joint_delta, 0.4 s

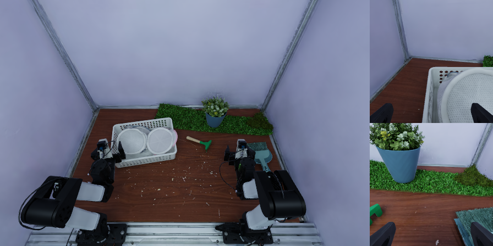R joints 2 89 11 66 7 -2, 358 -310 107, 97 -8 -21, -7 -100 6, 93. L joints -6 84 9 71 -18 1, 347 323 146, 97 22 -6, 22 -97 -3, 93. Camera -129 -53 884, 64 1 -77, 1 -100 -1

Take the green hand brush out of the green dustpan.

R381337558163370455486
